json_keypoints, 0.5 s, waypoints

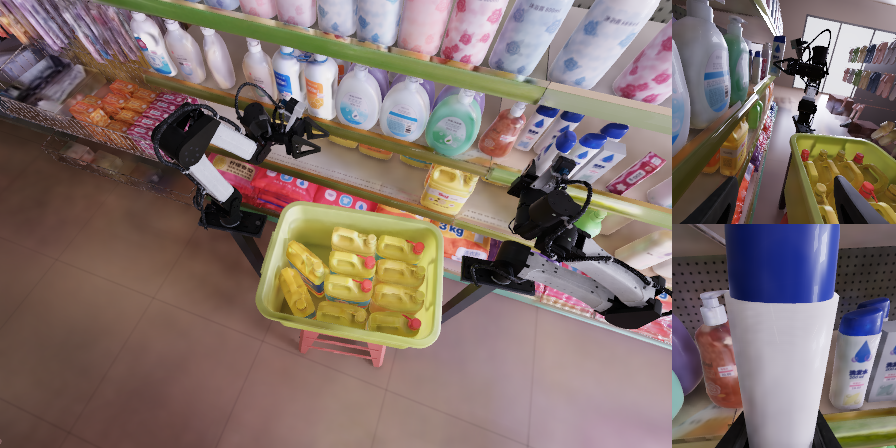R 184 -400 440, 98 -20 2, -20 -98 -7, 37. L 192 162 385, -9 -99 9, -98 10 19, 67. Camera -407 -17 1077, 45 10 -89, 22 -98 0
{"right": {"points": [66.0, -376.6, 437.7, 189.3, -372.1, 441.5, 178.0, -428.3, 437.7]}, "left": {"points": [202.0, 281.3, 374.2, 149.0, 166.7, 393.1, 234.5, 157.8, 376.8]}}

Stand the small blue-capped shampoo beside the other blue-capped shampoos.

{"right": {"points": [70.8, -376.6, 421.0, 189.9, -394.5, 421.2, 185.2, -414.0, 422.0]}, "left": {"points": [201.9, 281.3, 374.1, 148.6, 166.7, 393.1, 234.8, 157.8, 376.6]}}
